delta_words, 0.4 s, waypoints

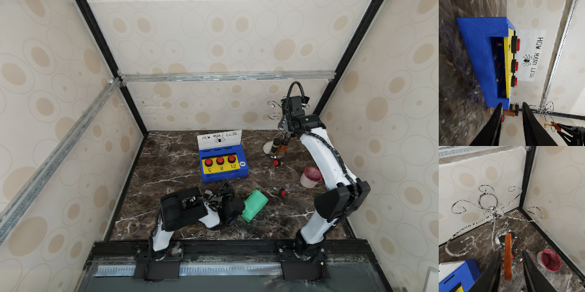R 335 528 586, 42 57 71, 85 1 -52, 32. L 24 779 419, -7 12 99, -3 -99 11, 30. Camera 883, -1 76 65, 100 1 0

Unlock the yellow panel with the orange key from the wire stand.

R right 1 down 5 away 9 ccw 1 close 1 L close 1
